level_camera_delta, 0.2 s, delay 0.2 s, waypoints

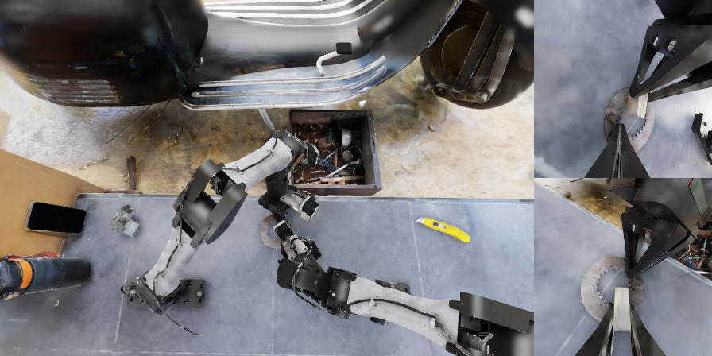R 50 753 55, -35 71 62, 83 -7 55, 18. L 32 759 113, 10 74 -67, -56 -52 -65, 0. Camera 775, -1 95 30, 100 1 0

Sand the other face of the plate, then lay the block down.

R515503505503502494487 L497516507504502500500
